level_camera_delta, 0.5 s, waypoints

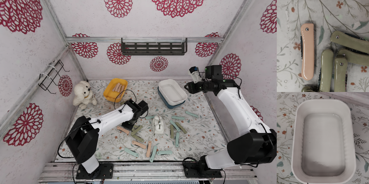R 323 521 484, -25 71 65, 93 0 36, 35. L -67 692 304, -24 96 17, 42 -6 91, 32. Camera 792, 0 77 64, 100 -1 0

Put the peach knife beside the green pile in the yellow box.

R500500500500500500501 L481500487496499508499
